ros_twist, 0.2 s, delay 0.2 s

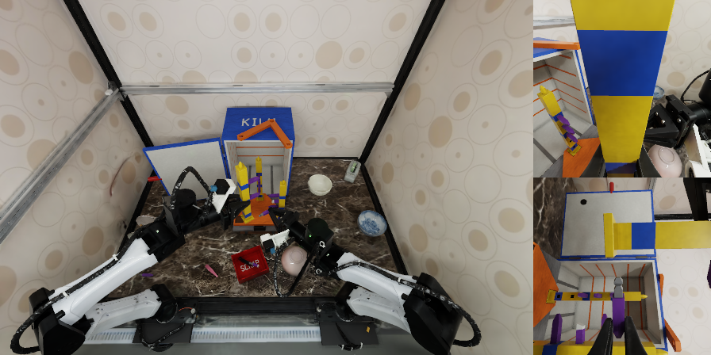R 253 -56 247, 69 72 -4, 5 1 100, 9. L 236 30 342, 51 -84 -17, -86 -52 -1, 22. Camera -145 -36 907, 64 0 -77, -1 -100 0

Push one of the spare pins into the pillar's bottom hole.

right_twist: {linear: {x: 0.037, y: 0.028, z: 0.009}, angular: {x: 0.00, y: -0.02, z: 0.00}}
right_gripper: {position: 0.000}
left_twist: {linear: {x: 0.000, y: 0.000, z: 0.000}, angular: {x: 0.00, y: 0.00, z: 0.00}}
left_gripper: {position: 0.000}
